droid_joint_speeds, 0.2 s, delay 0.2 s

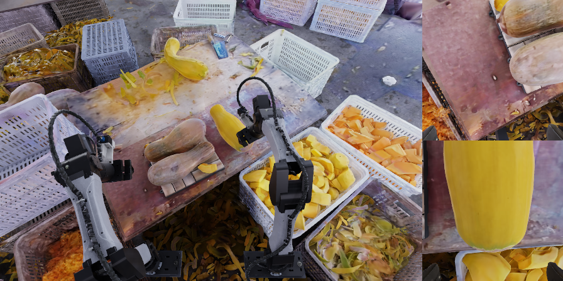R joints 5 116 105 -59 -8 -26, 467 -159 146, 32 17 -93, 52 -85 3, 91. L joints 29 72 81 -76 12 19, 251 319 253, 43 1 -90, 12 -99 5, 93. Camera -80 -22 927, 56 3 -83, 1 -100 -3

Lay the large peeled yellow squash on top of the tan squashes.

[0.00, 0.00, 0.00, 0.00, 0.00, 0.00, 0.02, 0.02, -0.07, 0.03, -0.06, -0.08, -0.13, 0.00]
